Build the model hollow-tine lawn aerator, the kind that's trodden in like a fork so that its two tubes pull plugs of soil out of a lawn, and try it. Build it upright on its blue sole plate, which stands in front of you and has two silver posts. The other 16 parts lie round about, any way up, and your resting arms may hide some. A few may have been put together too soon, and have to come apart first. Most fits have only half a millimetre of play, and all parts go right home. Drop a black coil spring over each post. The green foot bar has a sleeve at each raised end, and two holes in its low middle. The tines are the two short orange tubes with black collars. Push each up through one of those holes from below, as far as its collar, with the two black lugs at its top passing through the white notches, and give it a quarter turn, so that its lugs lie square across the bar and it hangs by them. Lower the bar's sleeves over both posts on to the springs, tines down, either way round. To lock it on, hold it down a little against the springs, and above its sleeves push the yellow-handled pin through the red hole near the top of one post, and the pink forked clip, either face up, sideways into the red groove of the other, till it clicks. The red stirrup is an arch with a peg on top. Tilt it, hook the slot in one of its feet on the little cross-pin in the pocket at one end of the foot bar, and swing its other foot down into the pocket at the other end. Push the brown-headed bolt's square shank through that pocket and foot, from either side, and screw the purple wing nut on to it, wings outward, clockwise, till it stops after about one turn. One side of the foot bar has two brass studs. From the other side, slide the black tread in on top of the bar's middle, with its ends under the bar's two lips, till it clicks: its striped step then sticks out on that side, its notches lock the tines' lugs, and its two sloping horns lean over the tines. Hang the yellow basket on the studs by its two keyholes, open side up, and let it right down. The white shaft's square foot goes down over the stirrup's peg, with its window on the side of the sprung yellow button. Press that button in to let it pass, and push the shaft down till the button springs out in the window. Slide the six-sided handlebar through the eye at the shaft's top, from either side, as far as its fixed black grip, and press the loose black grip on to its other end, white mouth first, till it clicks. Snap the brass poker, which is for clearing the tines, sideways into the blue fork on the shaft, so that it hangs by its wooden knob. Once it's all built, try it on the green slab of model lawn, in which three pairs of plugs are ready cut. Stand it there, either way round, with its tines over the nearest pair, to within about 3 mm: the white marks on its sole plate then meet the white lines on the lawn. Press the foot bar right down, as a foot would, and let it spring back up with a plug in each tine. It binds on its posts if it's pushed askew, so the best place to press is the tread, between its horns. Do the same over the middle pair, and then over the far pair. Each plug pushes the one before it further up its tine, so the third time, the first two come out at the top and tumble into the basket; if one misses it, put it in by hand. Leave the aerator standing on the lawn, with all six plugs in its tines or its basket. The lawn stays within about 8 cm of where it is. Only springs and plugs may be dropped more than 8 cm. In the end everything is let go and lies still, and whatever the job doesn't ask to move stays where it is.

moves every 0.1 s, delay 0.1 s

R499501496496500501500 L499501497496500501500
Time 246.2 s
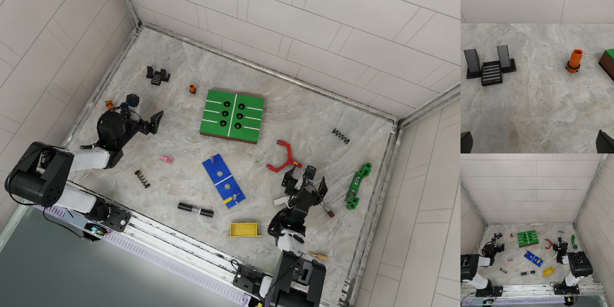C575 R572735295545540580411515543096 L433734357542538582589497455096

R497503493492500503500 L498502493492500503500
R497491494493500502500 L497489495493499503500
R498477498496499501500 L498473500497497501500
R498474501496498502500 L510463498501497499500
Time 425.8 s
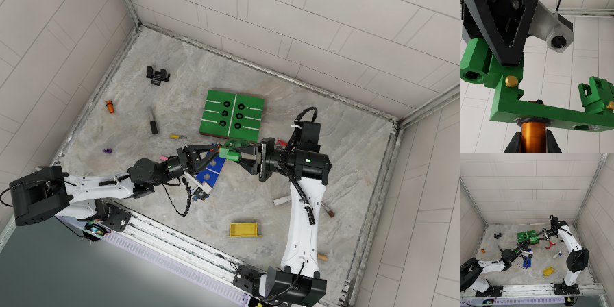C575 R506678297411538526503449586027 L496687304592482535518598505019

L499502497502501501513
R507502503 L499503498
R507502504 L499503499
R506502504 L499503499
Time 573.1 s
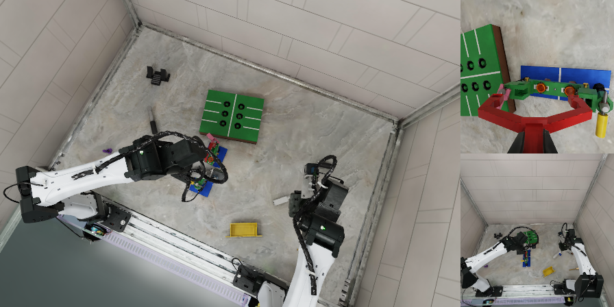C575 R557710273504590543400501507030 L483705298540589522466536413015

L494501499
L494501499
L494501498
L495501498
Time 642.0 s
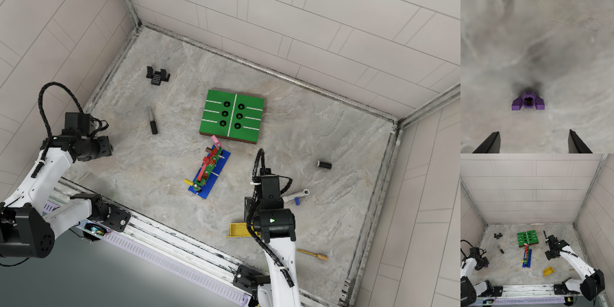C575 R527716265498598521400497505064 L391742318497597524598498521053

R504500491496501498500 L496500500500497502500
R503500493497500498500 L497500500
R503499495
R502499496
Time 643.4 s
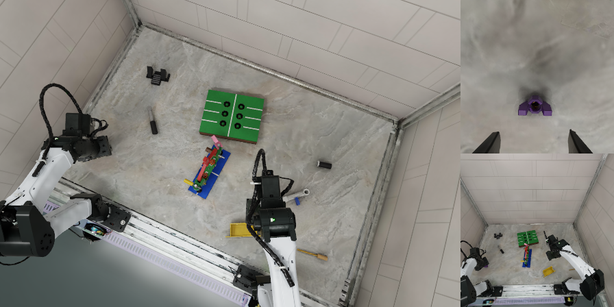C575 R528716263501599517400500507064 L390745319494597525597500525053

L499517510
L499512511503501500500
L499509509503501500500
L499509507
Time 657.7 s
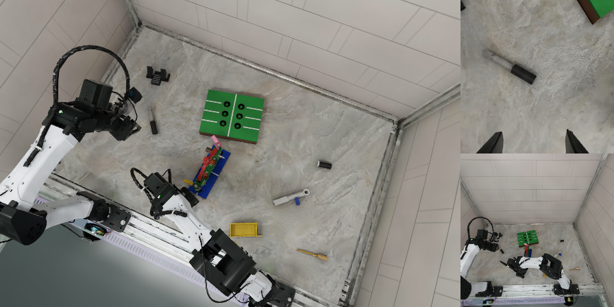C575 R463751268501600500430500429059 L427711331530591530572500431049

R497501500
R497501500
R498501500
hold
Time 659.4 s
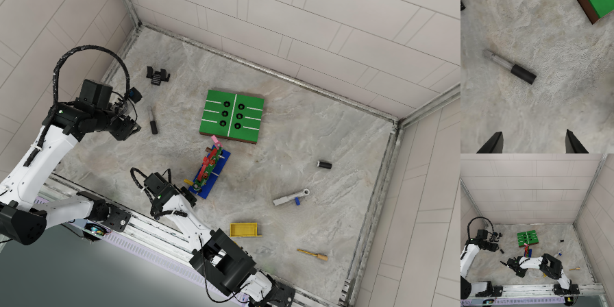C575 R462752268500600501430500429031 L427711331530591530572500430049

R502468498499498501490 L559506496503545491495
R496459505502495506490 L577510496503556488495
R496455508505492512490 L586514492505561484492
R497450510507490515490 L589515488506563480495
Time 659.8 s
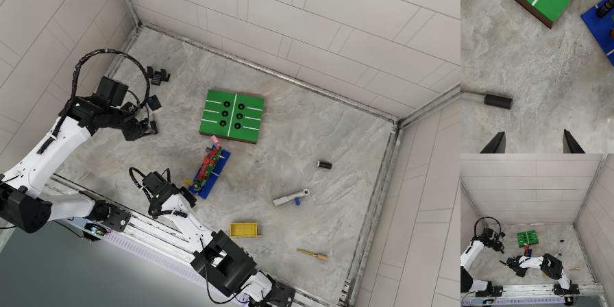C575 R463747267500600498431499428031 L442715329544589514539495408044

R504449511509489517490 L583516482506558478493
R509453508510489517490 L578516479505554477495
R512459505510487516490 L565514478504544479495
R509460505512486516490 L554513479502537480500
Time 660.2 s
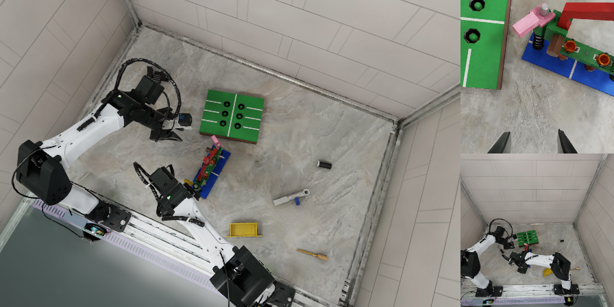C575 R465734269486599504437495422031 L466723324558580486483495402036

R507457506515483518490 L539511483500526485500
R506454506518481519490 L529510486499519489500
R508445505524477522490 L519505491499512492500
R509438504530473524490 L512501494498507494500
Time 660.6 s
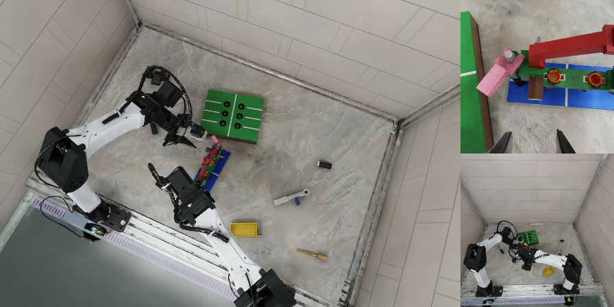C575 R471724270471595512448495414031 L477727319561574471458499409035

R510432503539469526490 L508499497498504496500
R509428503546465528490 L507500497498503497500
R507433505552463526490 L506501498497503497500
R506436508557463524490 L506502497497503497500
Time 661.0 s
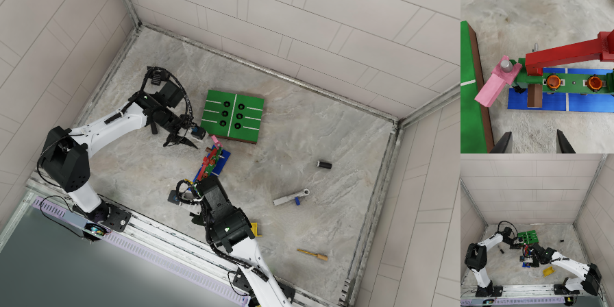C575 R478708269445578530469515406031 L478727319562573470456501410035

R502446512557463521490 L505501497497502498500
R500451515557463518490 L502501497
R503459518558464516490 L501499498
R508464517559464514490
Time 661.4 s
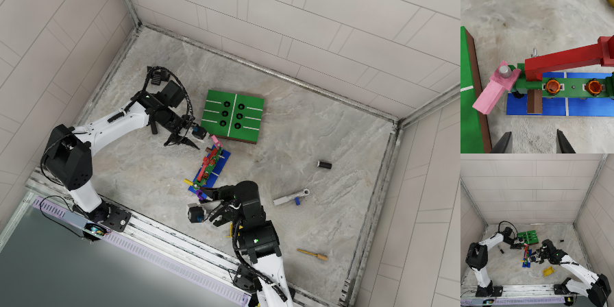C575 R483699274422548540489553416031 L479727318563571467454500411035

R517474515559469511490
R523478512559472509490
R527485510558478504490
R528490510557483501490
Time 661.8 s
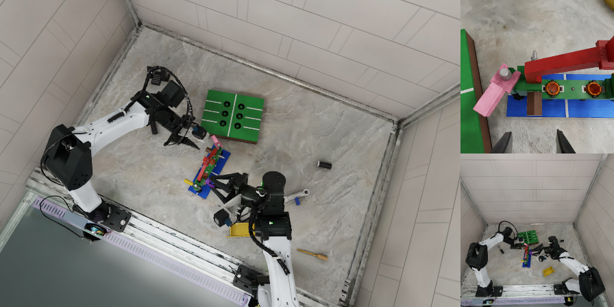C575 R491698282410522537498584445031 L479727318563570467454500411035

R526501514549489498490
R524511517541494496490
R518514519532497494490
R514515519526500494490
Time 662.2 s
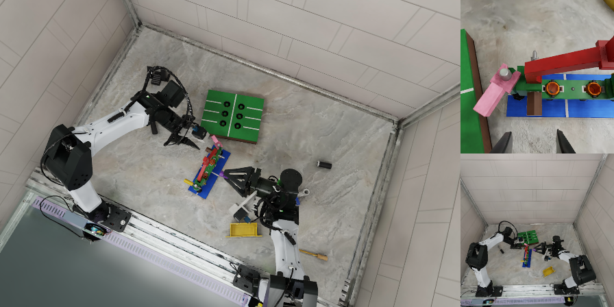C575 R501704288407508536500597478031 L479727318563570467454500411035

R509511518525501493490
R508509520525503493490
R509512522525504493490
R510517524524506493490
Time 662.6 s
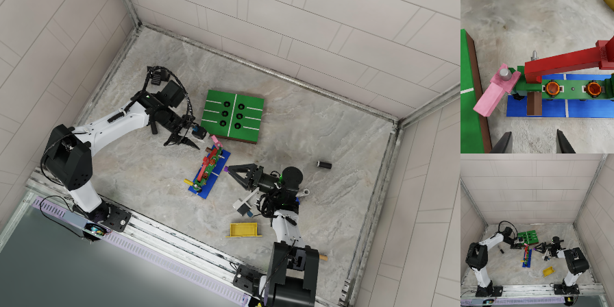C575 R503712293407507537505600494031 L479727318563570467454500411035

R511520523521507493490
R511519522520507493490
R510514519520507494490
R509513517519507494490
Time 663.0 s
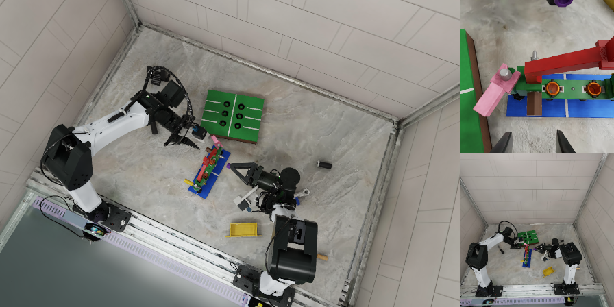C575 R505723298409506541509599505031 L479727318563570467454500411035

R509510515518506495490
R508508513517506495490
R509506513516506495490
R508506512515507495490
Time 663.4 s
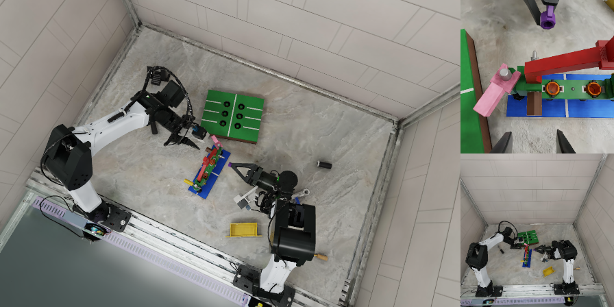C575 R506730300411505545513598514031 L479727318563570467454500411035

R503505513511506496490
R497506514507505498490
R491502514506503498490
R488498512506501499490
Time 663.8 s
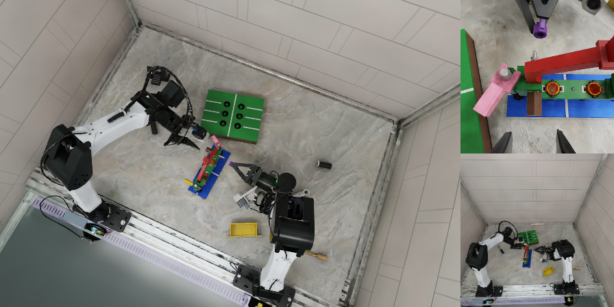C575 R506735303413505549516597518031 L479727318563570467454500411035

R491494509505501499490
R496493508505501499490
R500494507504502499490
R501495506504502499490
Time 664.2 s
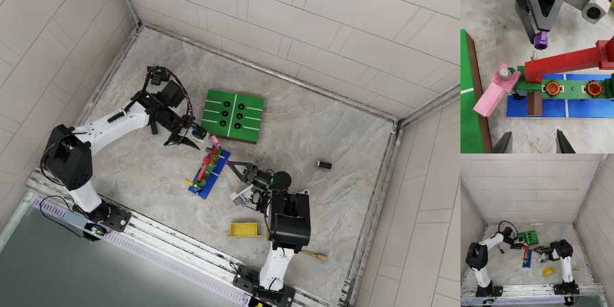C575 R504735304412505548516597520031 L479727318563570467454500411035

R500495505504502499490
R500495505504502499490
R500495504504501499490
R500495503503501500490
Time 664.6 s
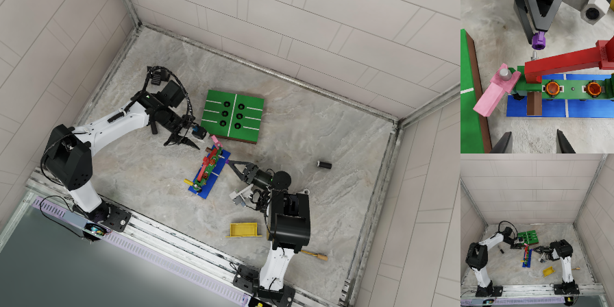C575 R504735304413504549516597520031 L479727318563570467454500411035

R500496502
R500498501
hold
hold
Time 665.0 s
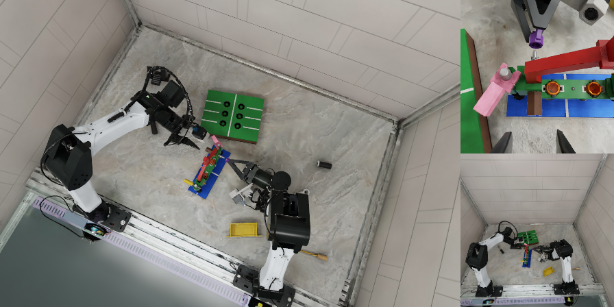C575 R504733305413503550517596523031 L479727318563570467454500411035

hold
hold
hold
L507504501501499499500
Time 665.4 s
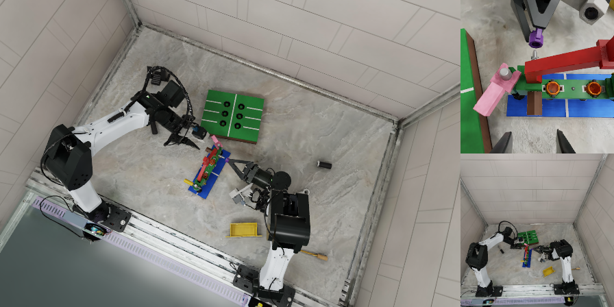C575 R504733305413503550517596523031 L479727318563570467454500411035

L513508502502498498500
L516514497501499499500
L515518494
L511518493
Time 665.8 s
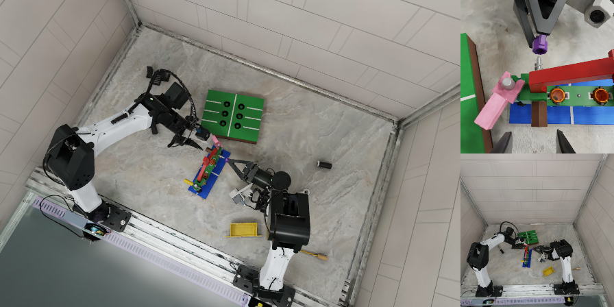C575 R504734305413503550516596522031 L483729318563570468453501411035

L509515495
L507512496499499500500
L505511496
L503509496
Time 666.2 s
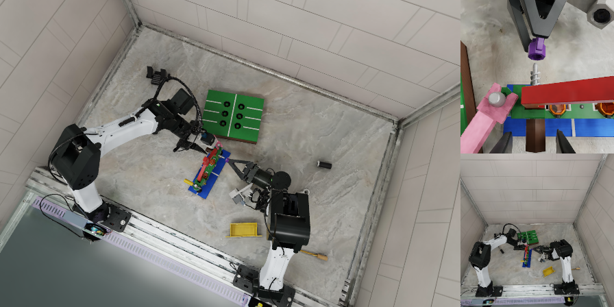C575 R504734305413503550516596522031 L486733315563570467453501412035

L501506497
L500504499
L499503500
L499503499
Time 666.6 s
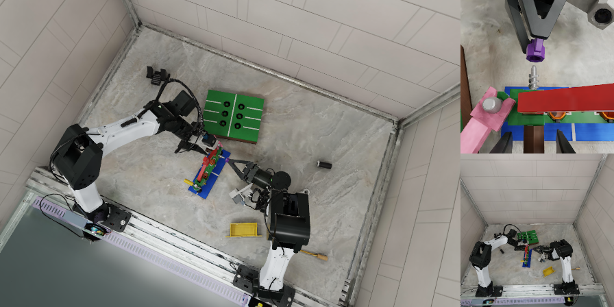C575 R504734305413503550516596522031 L486734315563570467453500412035

L499504499
L499503499
hold
hold
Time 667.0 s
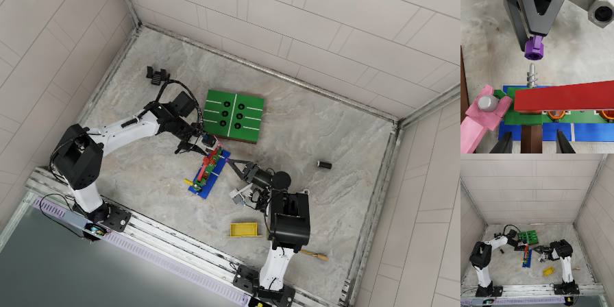C575 R504734305413503550516596522031 L486735314563570467454500411035

hold
L500500500500501501465
L500500500500501501465
L500500500500501501485
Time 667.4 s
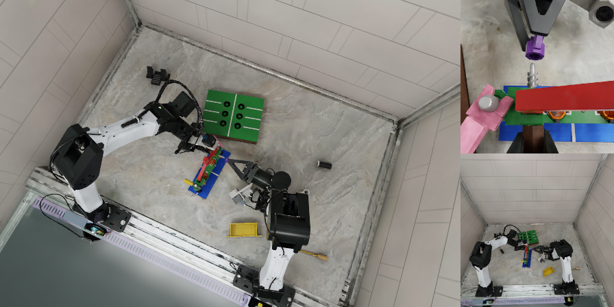C575 R504734305413503550516596522031 L486735315563570467454500411015

L500499500500501501485
L500499500500500500485
hold
hold
hold
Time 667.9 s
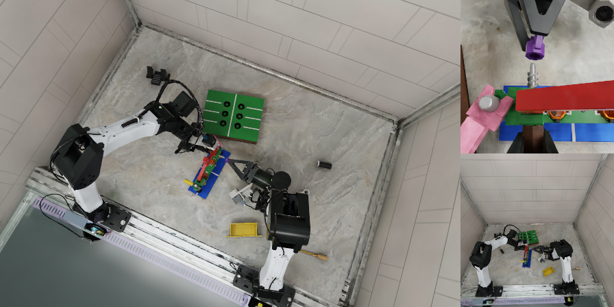C575 R504734305413503550516596522031 L486735315563570467454500411015

hold
R499500501
R499499501501499499490
R498499502
R497500502
R494500503501498500490
R491500504502497500490
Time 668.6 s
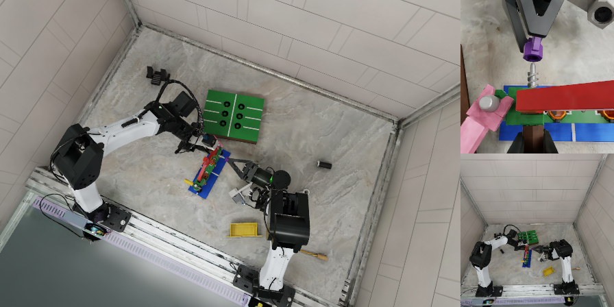C575 R503733306413503549517596523031 L486735315563570467454500411015

R493501503502497500490
R496500501
hold
R500498500
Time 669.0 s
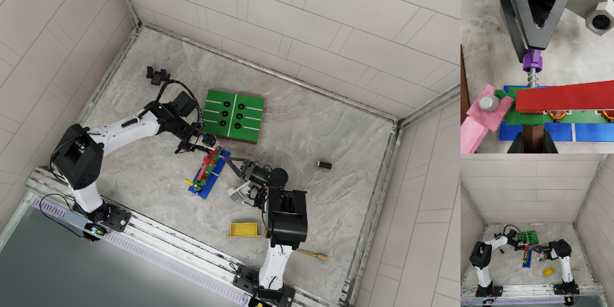C575 R501734307412503548516596524031 L486735315563570467454500411015

R500498500
R500498500
hold
hold
hold
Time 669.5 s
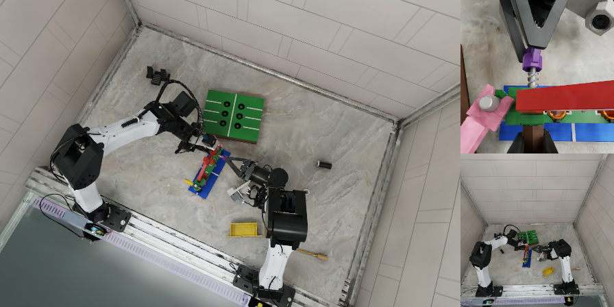C575 R501734307412502548516595525031 L486735315563570467454500411015

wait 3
R499500499
R498500499
R497500500
R496500501500499500490
R496500501500500499490
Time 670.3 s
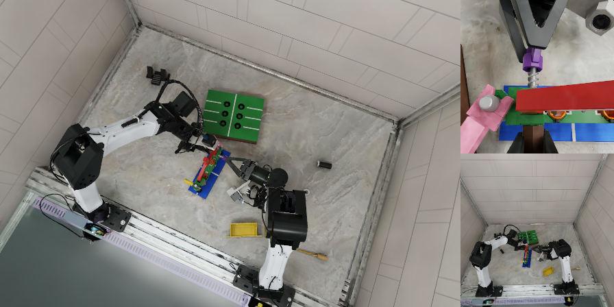C575 R501733307412502547516595525031 L486735315563570467454500411015

R497500502501501499490
R496501502
R494501502
R494501502
R494501502
R494501502
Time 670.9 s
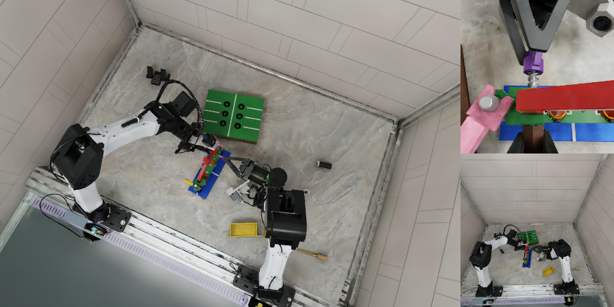C575 R500733307412502547516595526031 L486735315563570467454500411015

R495500501
R497500501
hold
hold
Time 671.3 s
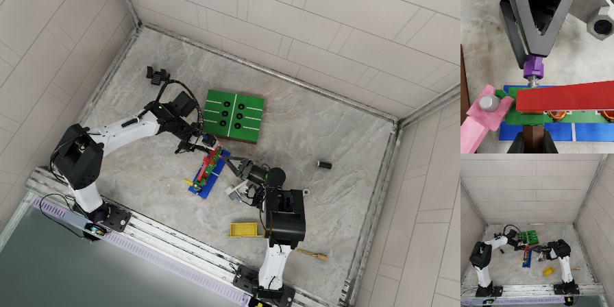C575 R500733308412502548517595526031 L486735315563570467454500411015

R498500500
hold
hold
hold
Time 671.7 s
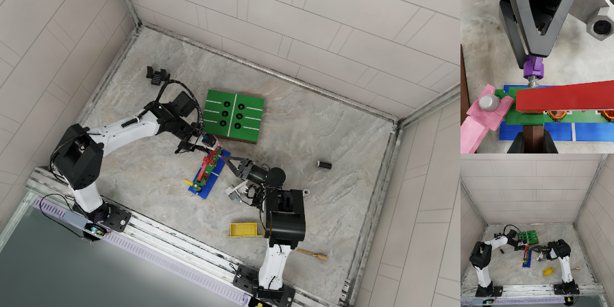C575 R499733308412502548517595527031 L486735315563571467454500411015

R499500500484500508490
R499500500469500516490
R499500500451500526490
R499500500440501532490
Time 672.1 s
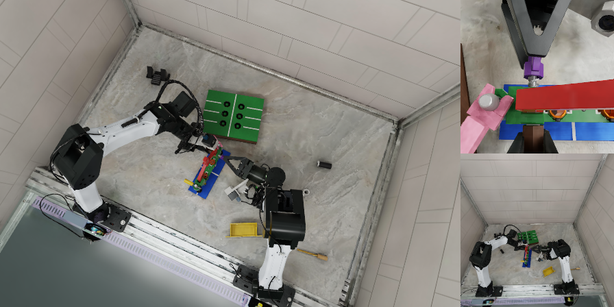C575 R499734308412503548510599513031 L486735315563571467454500411015

R499500500433501536490
R499500500429501538490
R499500500427501539490
R499499500426501539490
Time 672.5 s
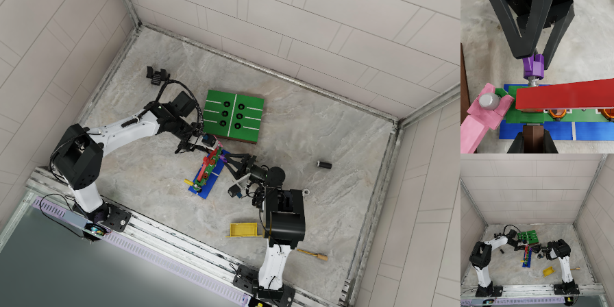C575 R499734308412503548478587455031 L486735315563571467454500411015

R499499500426502540490
R499499500425502540490
R499499500425502540490
R499499500426502540490
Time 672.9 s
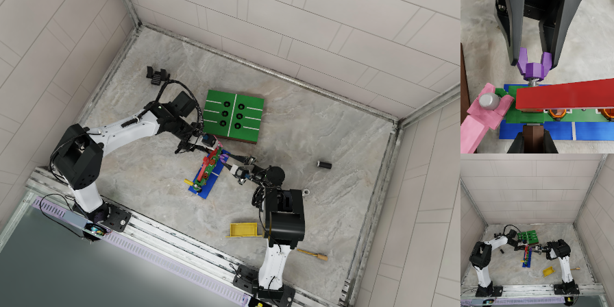C575 R499734308412503547455526415031 L486735315563571467454500411015

R499499501426502540490
R499499501426502540490
R499499501426502540490
R499499501426502540490
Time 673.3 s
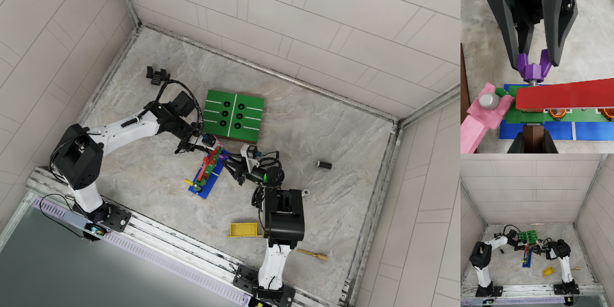C575 R498734308412503548458450424031 L486735315563571467454500411015

R499499501431501537490
R500499501435501535490
R500499501446501529490
R500499501454501525490
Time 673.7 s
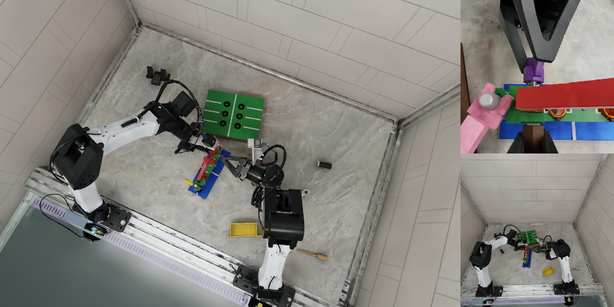C575 R498733308412503547483405475031 L486735315563571467454500411015

R500499501468501517490
R500499501478501512490
R500499501487501507490
R500500501493500504490
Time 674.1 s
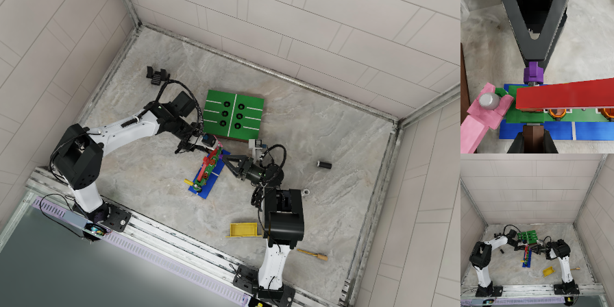C575 R498733308412503547500400506031 L486735315563571467454500411015

R500500501496500502490
hold
hold
hold
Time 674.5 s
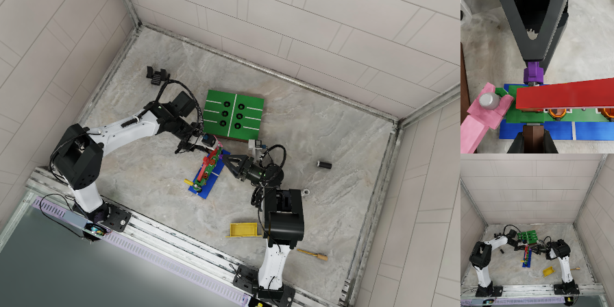C575 R498733308412503547502401510031 L486735315563571468454500411015

R500499500500500500520
R500500501500501500520
R500500500500501500518
R504497501
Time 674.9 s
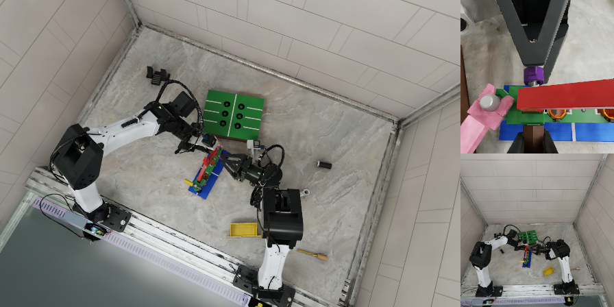C575 R496734308411504546503401513050 L486735314563570467454500411015

R507496502503502500500 L499501502
R506496501503501500500 L499501502
R505496501518500492500 L499501502
R505497501534500484500 L499501502
R504497500551499474508 L499501502
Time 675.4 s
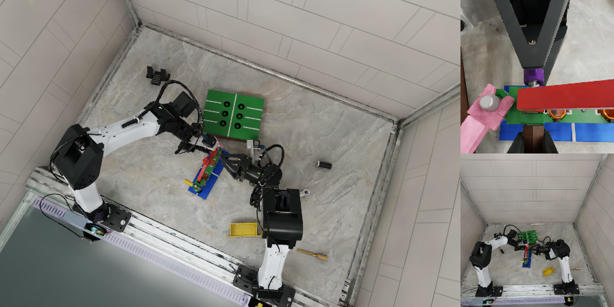C575 R497734308412504547500400508050 L486735314563570467453500412015

R503498499562498468508 L499501502
R503499499568498464509 L499500502
R502499499571498463505 L499501502
R501499499573498462500 L499500502
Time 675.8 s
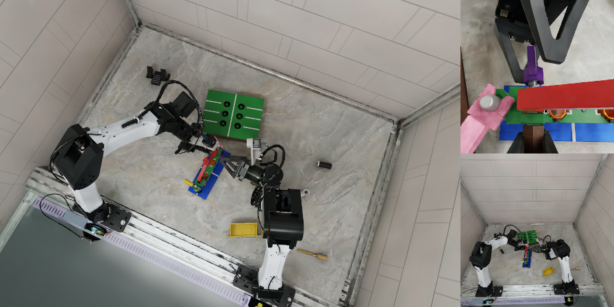C575 R497734308412503547474414456061 L486735314563570467453500412015

R501499499574498461500
R501499499574498460500
R501500499574498460500
R501500499574498460500
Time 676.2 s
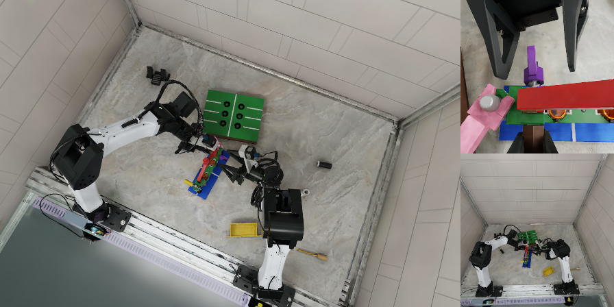C575 R497734308412503547454474415062 L486735314563570467453500412015

R501500499573498461500
R501500499573498461500
R501500498573498461500
R501500498568498463494
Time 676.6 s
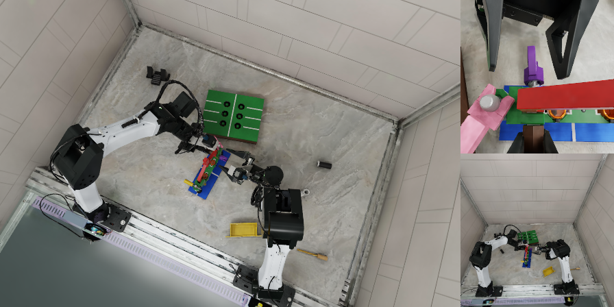C575 R497733308412502547460551423062 L486735314563570467453500412015

R500501498564498465494
R500501498553498471492
R501501498544499476495
R500501498530499483500
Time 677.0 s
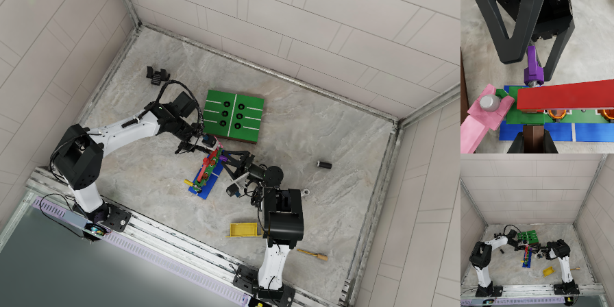C575 R498733308412502547485593467053 L486735314563570467453500412015

R500501498520499488500
R500502498511499493500
R500502498506499496500
R500502497
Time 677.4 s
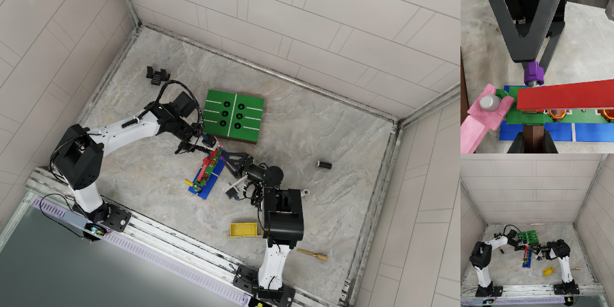C575 R498733309412502547496599489052 L486735314563570467453500412015

R500502497
R500502498
R500502498
R501502498
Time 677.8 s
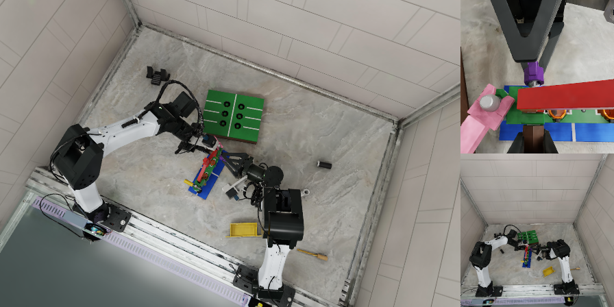C575 R498733309412502547498600491052 L486735314563570467453500412015

R501502498
R501501499
hold
hold
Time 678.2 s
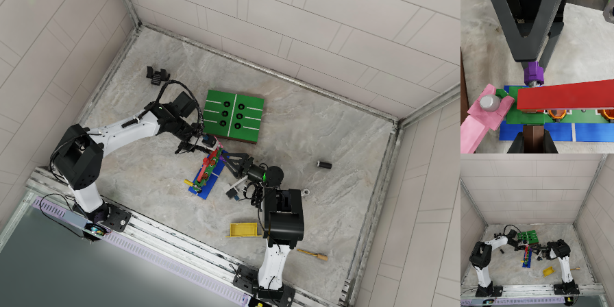C575 R498734308412503547498600490052 L486735314563570467453500412015

hold
hold
R500499499500500500460
R500499500500500500460
